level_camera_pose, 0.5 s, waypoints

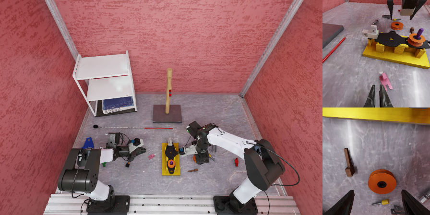R 211 846 340, 1 100 -5, -8 5 100, 76. L -92 836 370, 88 41 24, 26 1 -97, 7. Camera 901, 1 77 63, 100 -1 0
R553712335501600495492505600076 L477709343588541524526501403007

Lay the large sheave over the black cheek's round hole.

R556710337500600500498500600077 L477709343588541523525501403007
